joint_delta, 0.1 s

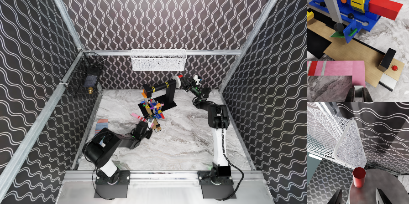R joints 2 145 102 73 -45 102, 621 -166 247, 60 72 35, 34 16 -93, 44. L joints -36 93 28 28 -7 0, 319 95 46, 70 -36 -61, -51 -86 -8, 11. Camera -125 62 900, 63 0 -78, 0 -100 0

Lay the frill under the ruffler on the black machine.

R500500500500500500499 L515497496509559549492
